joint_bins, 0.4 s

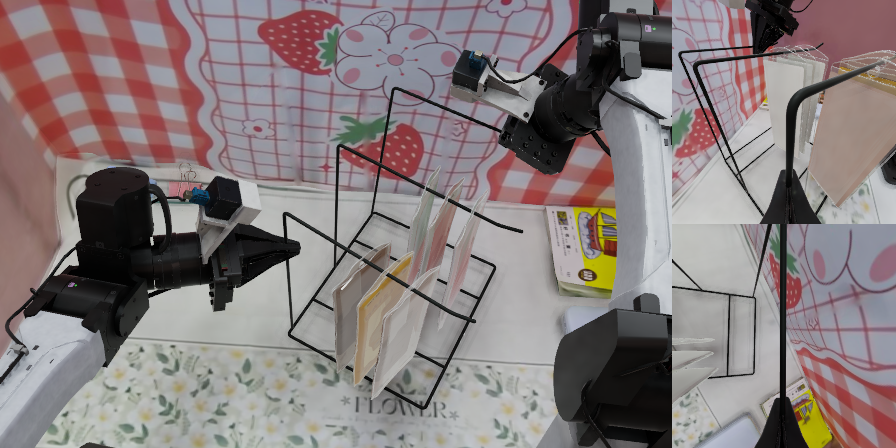R joints -3 100 113 -78 -17 -68, 392 -202 286, 42 27 -87, 87 -41 29, 3. L joints -8 58 36 -3 63 22, 247 45 248, 30 -93 -20, -95 -30 0, 3. Camera -87 -29 803, 56 4 -83, 7 -100 0

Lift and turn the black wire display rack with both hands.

130 116 117 125 141 175 0 142 167 148 144 139 132 0
